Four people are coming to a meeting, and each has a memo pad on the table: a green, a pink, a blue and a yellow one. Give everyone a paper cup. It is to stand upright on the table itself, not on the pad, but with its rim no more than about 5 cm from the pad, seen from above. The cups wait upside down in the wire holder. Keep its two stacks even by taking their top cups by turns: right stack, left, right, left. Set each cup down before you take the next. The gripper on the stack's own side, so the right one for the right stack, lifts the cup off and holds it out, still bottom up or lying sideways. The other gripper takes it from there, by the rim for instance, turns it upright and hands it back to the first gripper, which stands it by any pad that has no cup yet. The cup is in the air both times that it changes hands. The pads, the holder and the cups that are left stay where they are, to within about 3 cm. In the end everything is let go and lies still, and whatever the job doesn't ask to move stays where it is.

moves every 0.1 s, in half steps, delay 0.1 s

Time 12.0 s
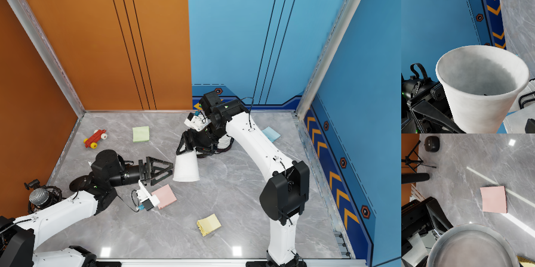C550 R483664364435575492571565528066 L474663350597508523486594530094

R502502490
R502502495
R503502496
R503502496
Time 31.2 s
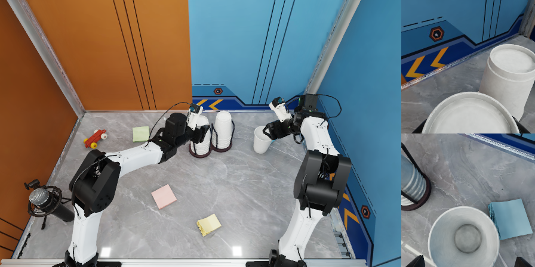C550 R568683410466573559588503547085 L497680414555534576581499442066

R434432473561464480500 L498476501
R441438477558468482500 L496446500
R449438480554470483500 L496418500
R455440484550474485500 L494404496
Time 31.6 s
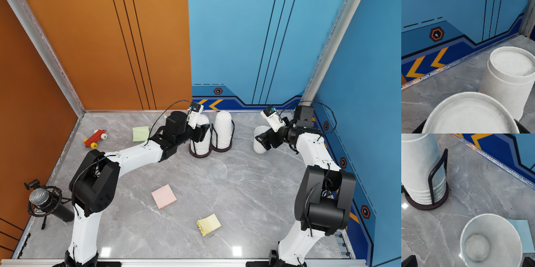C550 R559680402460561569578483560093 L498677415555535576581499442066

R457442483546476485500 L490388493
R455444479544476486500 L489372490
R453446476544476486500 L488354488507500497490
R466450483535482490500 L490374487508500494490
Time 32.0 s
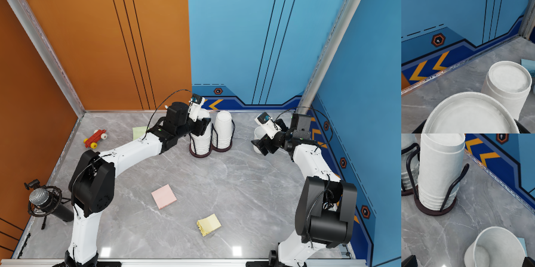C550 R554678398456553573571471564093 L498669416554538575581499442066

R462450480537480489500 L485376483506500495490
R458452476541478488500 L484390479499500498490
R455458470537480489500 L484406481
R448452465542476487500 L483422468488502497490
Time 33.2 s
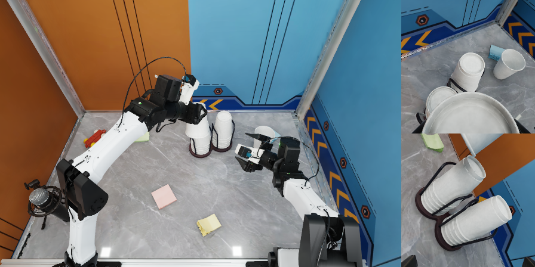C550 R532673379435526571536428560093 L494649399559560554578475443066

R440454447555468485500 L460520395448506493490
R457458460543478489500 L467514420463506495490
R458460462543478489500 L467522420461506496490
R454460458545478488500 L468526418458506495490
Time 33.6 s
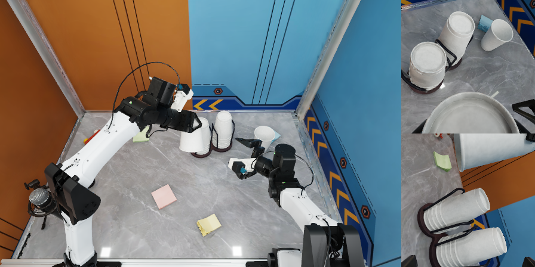C550 R524671372426517565523415548093 L490653387561569538576461448066

R461468463537482489500 L471520429465504496490
R459468460540480490500 L471518423464504495490
R457466456543478489500 L470518417462506494490
R464472462535482490500 L471514428469506495490
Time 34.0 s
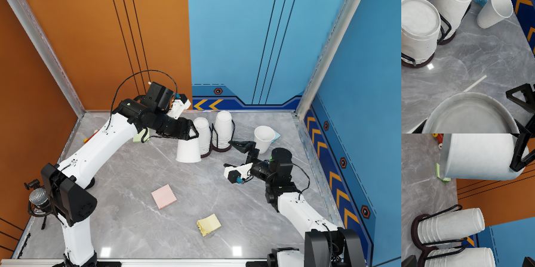C550 R518669367420512559513408537093 L487659378562575523575452455066

R460468457538480491500 L471512428464506495490
R456468454541478489500 L473516424460506495490
R445472444547472487500 L472518422454506495490
R443472440549472486500 L472518422449508495490
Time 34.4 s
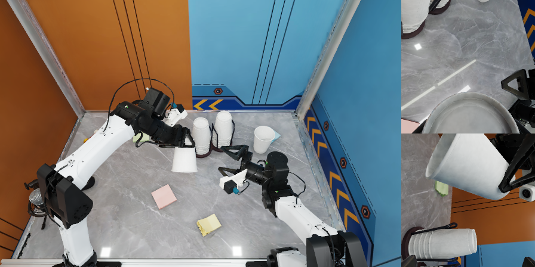C550 R511668361414508550504403523093 L484664370564577508573443463066

R444472442550472485500 L477508438457506494490
R445474444550472485500 L483508449464506495490
R462478461540482490500 L489506463475504498490
R462480471536484492500 L494506472482504500490
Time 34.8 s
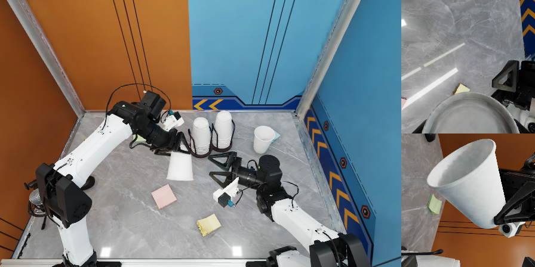C550 R502666352407506536494400503093 L481665363565575494571436472066

R462480480534486493500 L493506481487504500490
R459480484532486492500 L495502485491502500490
R470478492526490494500 L494500487493502499490
R473474499527492496500 L495500489495502498490
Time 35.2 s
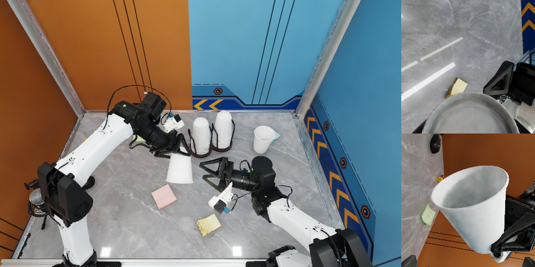C550 R497667348404507528490401490093 L481665362565575490571435474066

R477476502524492495500 L495500489495502498490
R474480501522490496500 L493500490496502500490
R476478500521492497500 L493502490
R478480499521492497500 L493502490
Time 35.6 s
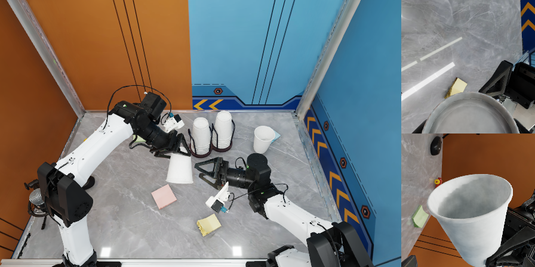C550 R493667348403508524488403480093 L481665362565575490571434474066

R482480500517494499500 L493502490
R483480501515494499500 L493502490
R483480501514494498500 L493502490
R485478501513496499500 L493500490
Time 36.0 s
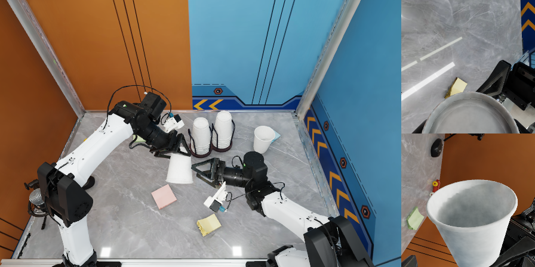C550 R491667348402508521486404474093 L481665361565575490571434474066

R489478501509498500500 L496500491
R494482501505498502500 L497500493
R496482500 L497500495
R496482500 L497500495
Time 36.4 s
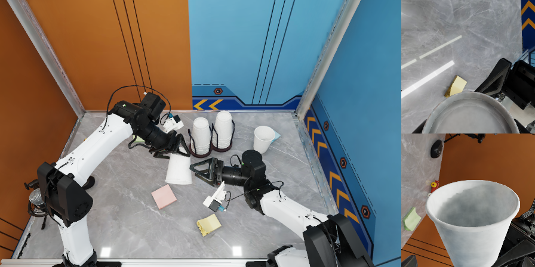C550 R490667348402509519486405472093 L481665361565575489571434475066

R496480502505500502500 L497500495
R496480502505502502500 L498500496
R496480502505502502500 L498500496
R496480502 L498500496
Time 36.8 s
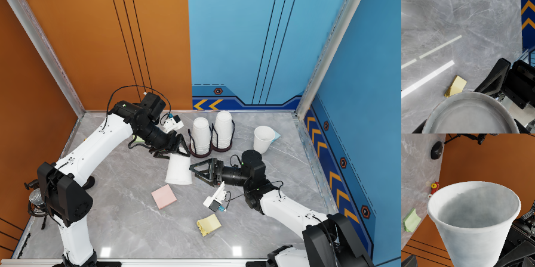C550 R490667348402509518486405471093 L481665361565575488571434475066

R497480504 L498500496
R496480502 L498500496
R497480504 L498500496
R496480502 L498500496
R497480504 L498500496
R496482502
R497482504
R497482504
R487482506
R476482509
R454482515
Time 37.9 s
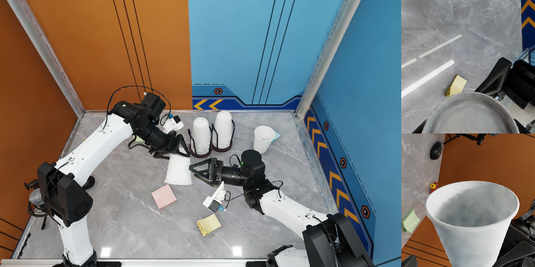C550 R489666348402509517487405471093 L481666361565575488571434475066

R438486523
R435486526504506503500
R442484527504508505500
R461480525505508506500
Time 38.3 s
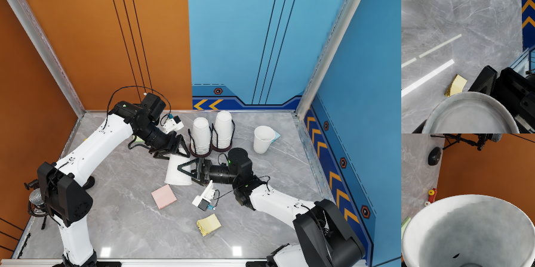C550 R480668349402510515486405471093 L481666360565575488571434475066

R473476522505508506500
R485476516503508507475
R490476511503506505475
R493478510503506505486
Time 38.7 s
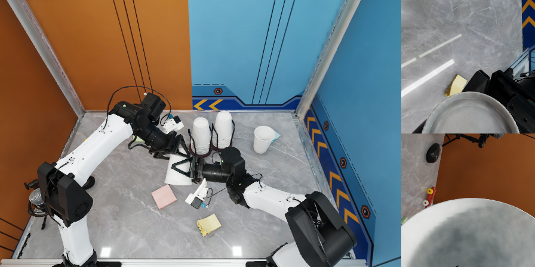C550 R476668351402510516486406470080 L481666360565575488571434475066

R495478509503506505491
R495478509503506505491
R495478509503506505491
R495480509503506505490 L500498500500500500526
R495480509502506504490 L500498500500500500526
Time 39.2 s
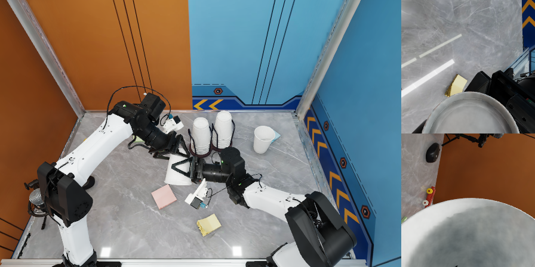C550 R476668351402510516486406470078 L480666361565575488571434475069

R497480508502504504490 L502498499500500500518
R497482508
R498484505
R499488503
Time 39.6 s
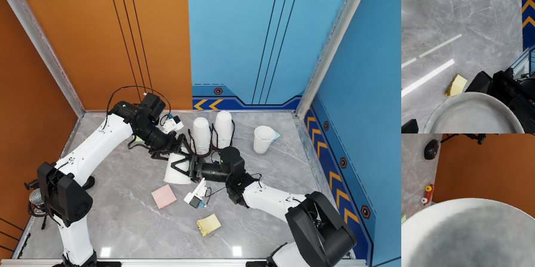C550 R475667351402509518486406469078 L480666360565575488571434475090

R499494503 L494490501
R499500503 L487482501
L468460506509498505500
L452440511519496509500
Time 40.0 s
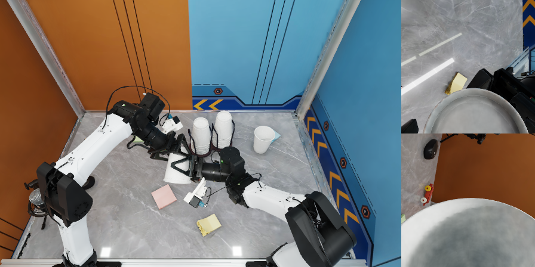C550 R475667351402509518486406469078 L479665360565575487571434476090

R501500502477504507490 L448430511532492516500
R500500500455506512490 L445430506540490523500
R500500500413508521490 L461440501544490528500
R502502499379510526490 L475454503546488532500
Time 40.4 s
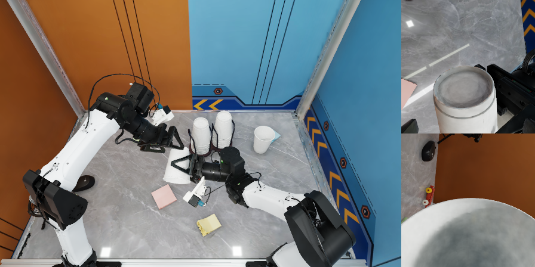C550 R475666352402507518489403480078 L473654361562579500575441470090

R501506497355510530490 L490470502545486534500
R501506497343512532490 L495476509547482533500
R501506497335512533490 L495476518548480533462
R501508497331512535490 L492474526551476529462
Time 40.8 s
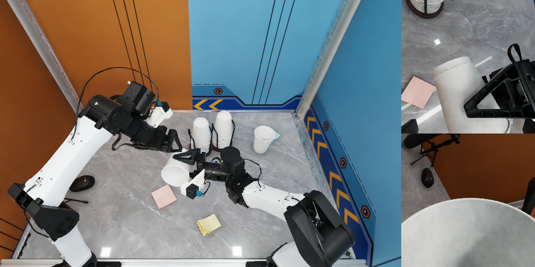C550 R475665352402506519503409542078 L472648357550585518583460460082

R501508497333512534490 L492480530553476528480
R501508497338512532490 L492484535553474528500
R501508497369510526490 L493500536549476525500
R501508497397508520490 L493512541545476521500
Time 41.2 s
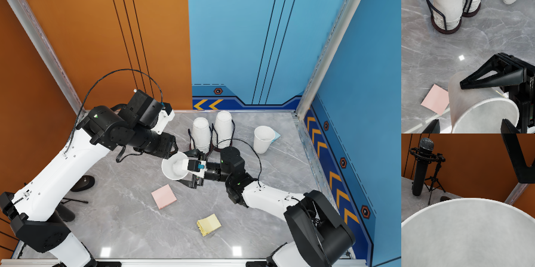C550 R475664352402506521517465592078 L472646356537585538588480458053

R501508497433504512490 L493532541535480513500
R501508497460502508490 L497534541527484505500
R501508497478502504490 L503530539522486501500
R501508497487502501490 L509512533521490497500
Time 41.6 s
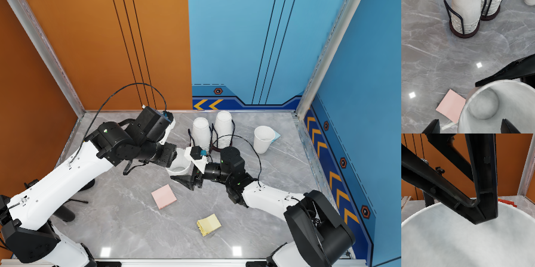C550 R475664353403507521521497598078 L470654357527583548591493460053

R503506496494500501490 L512508530517492494500
R501508497 L510504526517492494500
R501506497 L508506523515492495500
R501506497 L508506523514492496500
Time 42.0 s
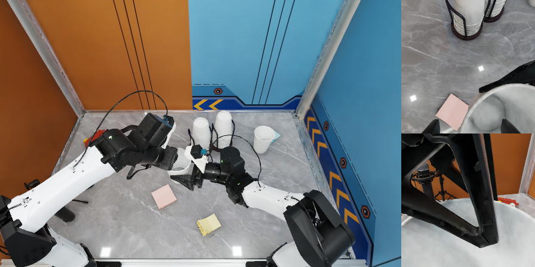C550 R475665353403507521521500598078 L470658358527582551592494461053

R503506496 L508504523512492497500
R503506496 L508500521512492497500
R503506496 L507502519512494497500
R503506496 L504504518512494497500
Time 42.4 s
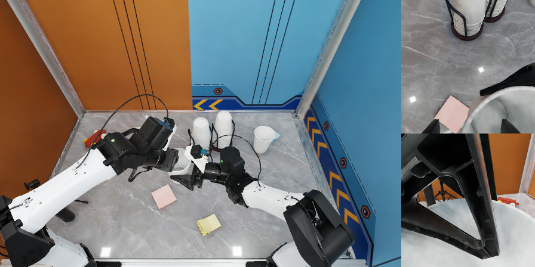C550 R475665353403507521521500598078 L471661358527581551592494461053

R503506496 L504500518510494498500
R501504497 L507494519510494498500
L507490519510494498500
L507490519510494498500
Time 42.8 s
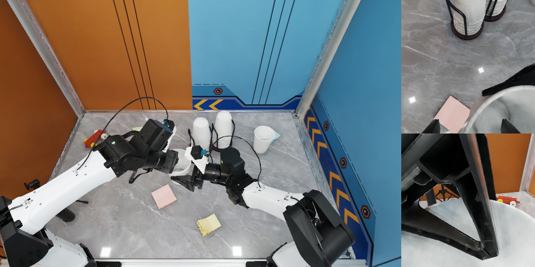C550 R475666353403507521522501598078 L470662358528581552592493461053

L504492518510494498500
L504492518510494498500
L504492518510494498500
L504492518508494498500
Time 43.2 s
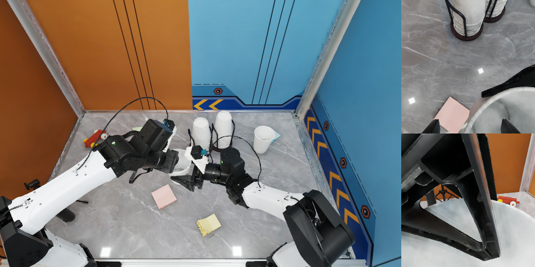C550 R475665353403507521522501598078 L471662358528581552592493461053

L503492516509494500500
L503492516509494500500
L503492516509494500500
L503492516509494500500
L503492516509494500500
L505492515508494498500
L504494514505496497500
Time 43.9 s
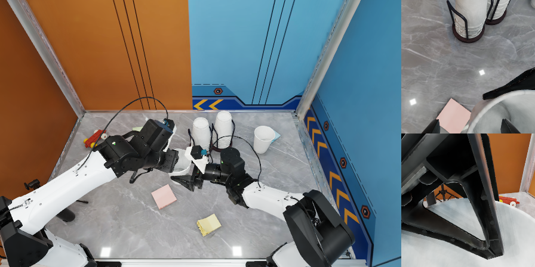C550 R475665353403507521522501598078 L471661359527580554592494462053

L504498509
L503500507
L503502505
L502502504
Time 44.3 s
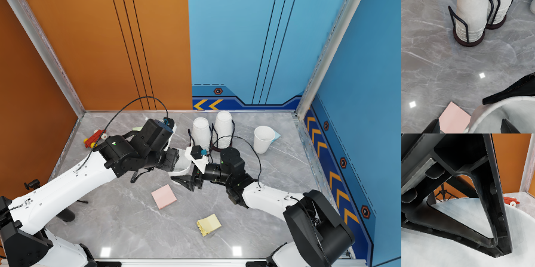C550 R475665352403507521521501598078 L471661360527579555593494463053

L502502504
L502502504
L502502504
L502502504
L502502504
L502502504
L502502504
L501502502500498500460
L501500497500498500460
R500500500500500500516 L501502497501500502466
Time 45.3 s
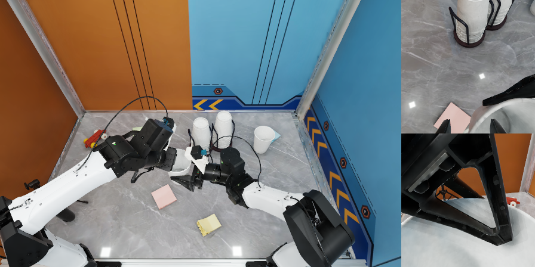C550 R475665352403507521521501598078 L471660360527578556593494463024

R500500500500500500516 L501502497501500502487
R499498498500500500512 L496500502501498502492
L496502502498498501493
L496502502498498501493
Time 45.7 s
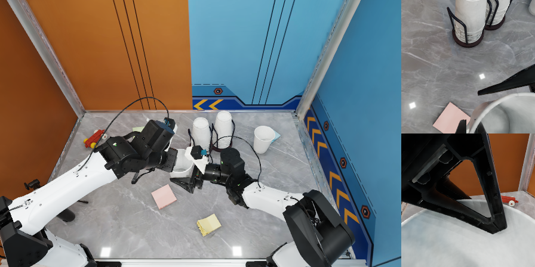C550 R475666353403507522523502597093 L472660359528578556593494463009

hold
R514496498
R527496496
R555494490 L496502502
R576492484 L495502504
R570494485 L495502504
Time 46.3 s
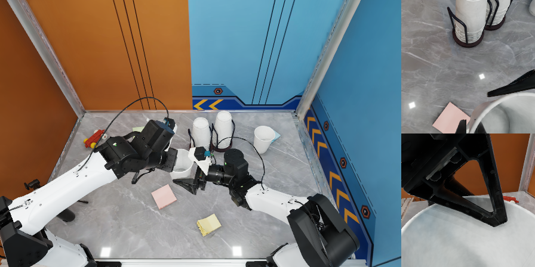C550 R479665351403507523523502597093 L472660359528578556593494463009

R565498487 L486504522
R564506490496500497500 L476506538498498501493
R561514507495506494500 L465516558499496498493
R549514519494512492500 L466522569
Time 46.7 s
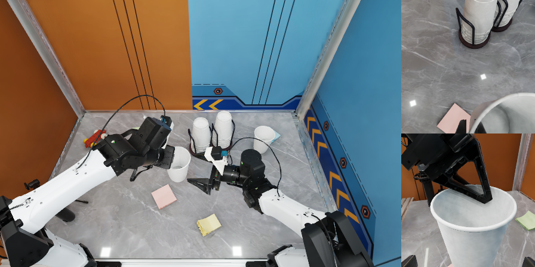C550 R491663351403506525525502597093 L468661363525579557594494467009

R535514528496514491500 L474524567501504497493
R535516541494516492500 L475538565499506498493
R538510553497520493500 L479550563497508499493
R542506562498522492500 L476554566497506499493
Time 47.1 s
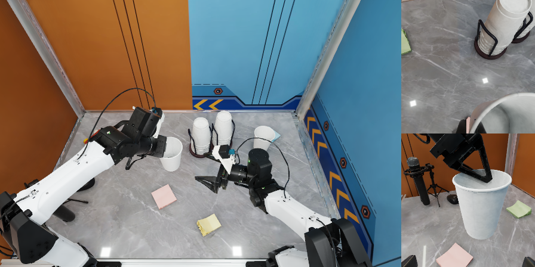C550 R497665354405509531532504595093 L461664374523578558596493472009

R530504550499518494500 L487540548499508498493
R532506554499518494500 L488538550501508497493
R534508559498520492500 L485538553501508497493
R541508569498522492500 L476546566501506497493
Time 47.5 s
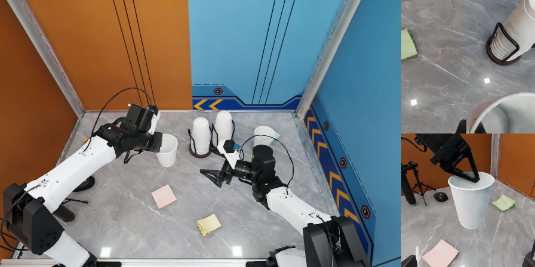C550 R501666361409512539540505592093 L456670383523578558596492473009

R533504555499518494500 L482542551499506498493
R534506553499518494500 L484542550499506498493
R536508558498520492500 L483538552500508496493
R543506568498524492500 L474544567500506496493
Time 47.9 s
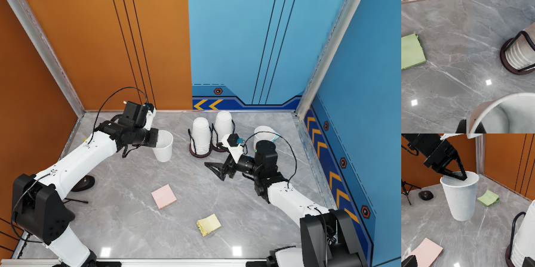C550 R506668368413515547548506588093 L450675392521579558597492475009

R535504556498518492500 L481536553501506497493
R536506554498518492500 L484530556503506496493
R538508557498520492500 L487520561506506495493
R545510567498524492500 L481522573506506495493
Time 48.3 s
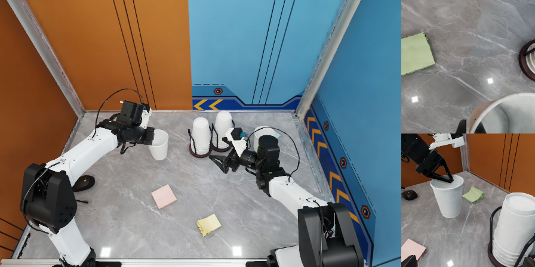C550 R511669376418517554556506583093 L445683399520580556597492478009

R537510556498520492500 L481520559505504496493
R541508560498520492500 L482526557505506496493
R547508568498524492500 L484528560505506496493
R548508570498524492500 L485524562506506495493
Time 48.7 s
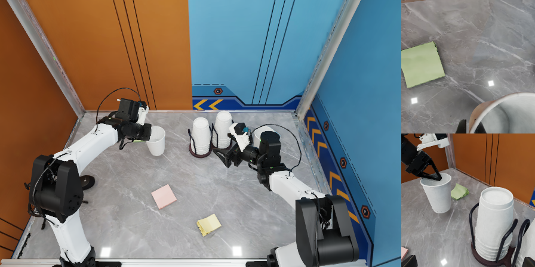C550 R515670383424520561563506577093 L440688408519580557597491480009

R553512575498526490500 L484532556505504496493
R552512577495528489500 L490534540505506496493
R546510569498524490500 L499524531505506496493
R539512564498524490500 L505522524505508496493
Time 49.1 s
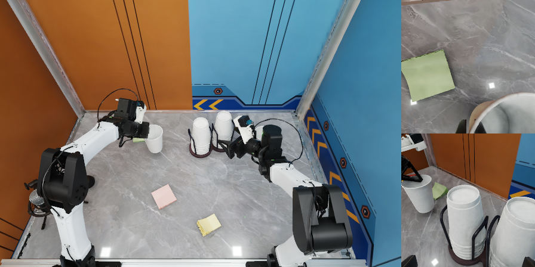C550 R522671394432523570572505569093 L436694415519580557598490482009

R532516558496524491500 L506522517505508496493
R526514556496524491500 L506524513505508497493
R524510551497520493500 L506526508503506496493
R520510543497520493500 L505532502499506498493
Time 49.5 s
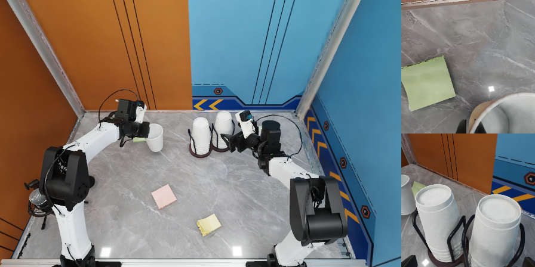C550 R526673401441527576579503561093 L436696417520578559598490481009

R512508536497518493500 L505532502499506498493
R506510532497516495500 L504534500497506499493
R504508531496516495500 L504534498497506499493
R506508532496516497500 L504534498497506499493
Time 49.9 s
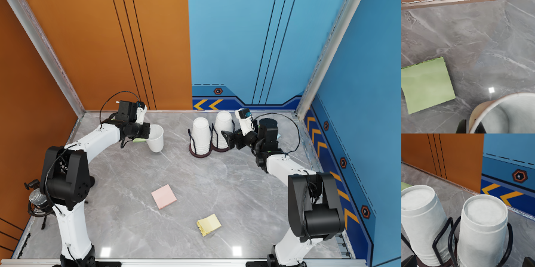C550 R526675405447529580583501555093 L436697418520578560598490481009

R507504530496516497500 L504534498497506499493
R506504526496514497500 L504532498497506499493
R505502520496510497500 L504530498497506499493
R504502518497508499500 L504526498497506499493
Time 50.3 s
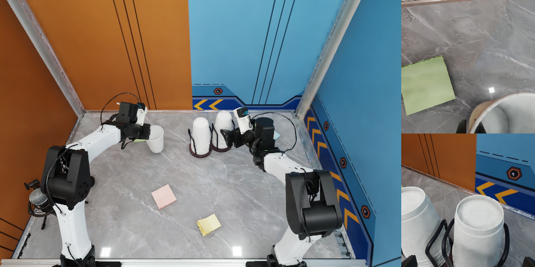C550 R526675407452531582586501551093 L436699418520578560598490481009

R504504514 L504524498497506499493
R504504514 L503522496497506499493
R503502512 L503522496497506499493
R503502512 L503524496497506499493
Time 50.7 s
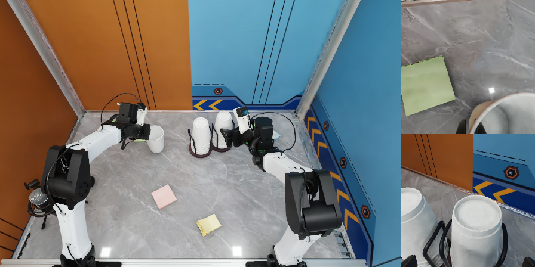C550 R526676408453531583587501549093 L436699418520577560598490481009

R503502512 L503522496497506499493
R503502512 L503522496497506499493
R503502512 L503522496497506499493
R502500510 L505522496497506499493
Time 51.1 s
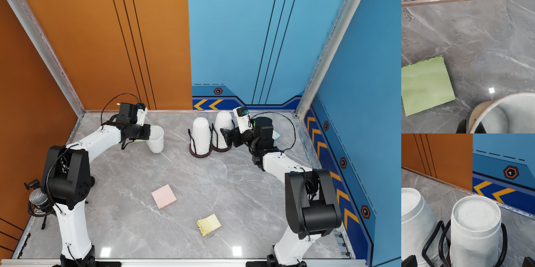C550 R526676408453531583587501549093 L436700418520577560598490481008

R503498505 L503522496497506499493
L503522496497506499493
L503520496497506499493
L503520496497506499493
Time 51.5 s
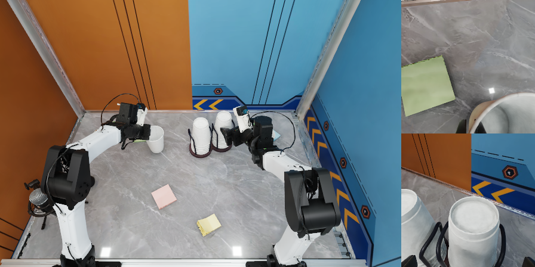C550 R527676409454532583588501548093 L436700418520577560598490481008

L505522496496506500493
L503522496496506500493
L503522496496506500493
L503520496497506499493
L503520496497506499493
L505520496497506499493
L505520496497506499493
L503520496497506499493
L503520496497506499493
L503520496497506499493
L505520496497506499493
R496504511 L505520496497506499525
R491508524 L503518496496506500525
R480518547 L503508496497506499519
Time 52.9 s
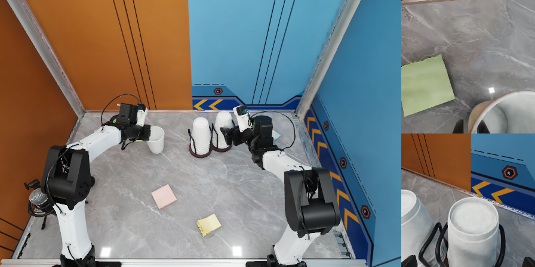C550 R527676410454532583588501548093 L436700418521577560597489480022

R470526563 L501502497497504499500
R464526561 L501470497
R466518551 L500440500
R477506535 L500432500
